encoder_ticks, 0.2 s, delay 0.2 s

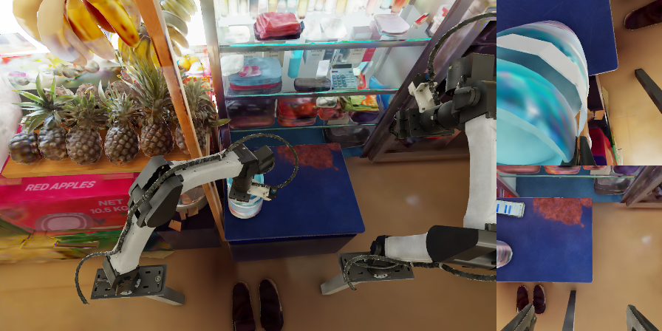R joints -13 77 99 -84 -6 -11, 276 -416 940, 49 -1 -87, 0 -100 1, 75. L joints -56 130 102 -64 -6 50, 255 27 647, 8 8 -99, -96 27 -5, 4. Camera -135 11 1463, 53 -2 -85, -6 -100 -1
1904,2922,3176,1097,1983,1918,75,1412,3522,3207,1324,1977,2613,4

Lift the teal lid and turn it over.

1904,2922,3176,1097,1983,1918,75,1405,3498,3240,1288,1968,2612,0
